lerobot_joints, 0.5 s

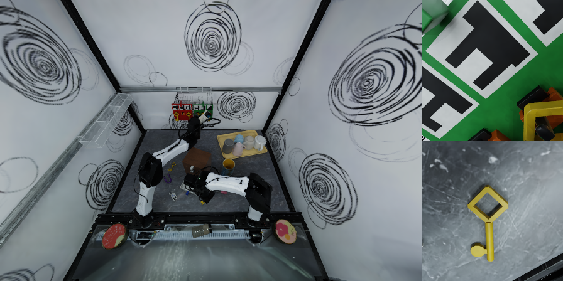R joints 67 98 69 -62 -1 107, 114 -27 83, 0 1 -100, -64 -77 0, 46. L joints -35 123 106 16 -35 47, 570 23 330, 100 0 -1, -1 -68 -74, 26. Camera -121 -57 892, 64 -1 -77, -1 -100 1
{"right_j1.pos": 66.9, "right_j2.pos": 97.5, "right_j3.pos": 69.3, "right_j4.pos": -61.8, "right_j5.pos": -0.8, "right_j6.pos": 107.1, "right_grip.pos": 48, "left_j1.pos": -34.9, "left_j2.pos": 123.0, "left_j3.pos": 105.9, "left_j4.pos": 16.0, "left_j5.pos": -35.2, "left_j6.pos": 46.8, "left_grip.pos": 27}

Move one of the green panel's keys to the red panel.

{"right_j1.pos": 66.9, "right_j2.pos": 97.5, "right_j3.pos": 69.3, "right_j4.pos": -61.8, "right_j5.pos": -0.8, "right_j6.pos": 107.1, "right_grip.pos": 48, "left_j1.pos": -35.3, "left_j2.pos": 120.9, "left_j3.pos": 104.6, "left_j4.pos": 16.4, "left_j5.pos": -35.0, "left_j6.pos": 46.8, "left_grip.pos": 15}
